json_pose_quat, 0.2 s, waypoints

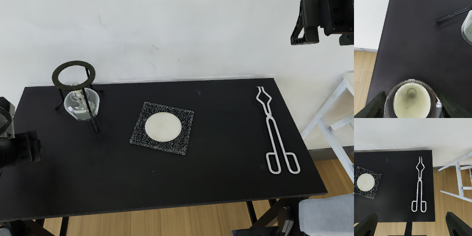R 272 -291 322, 50 1 -87, -2 -100 -2, 92. L 261 329 40, 62 9 -78, 15 -99 1, 70. Camera -83 10 573, 61 -9 -79, -9 -99 4
{"right": {"position": [0.272, -0.291, 0.322], "rotation": [0.006, -0.967, 0.009, -0.256], "gripper": 0.092}, "left": {"position": [0.261, 0.329, 0.040], "rotation": [0.021, -0.942, -0.070, -0.329], "gripper": 0.070}}

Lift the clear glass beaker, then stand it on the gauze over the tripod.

{"left": {"position": [0.262, 0.330, 0.040], "rotation": [0.028, -0.941, -0.069, -0.329], "gripper": 0.069}}
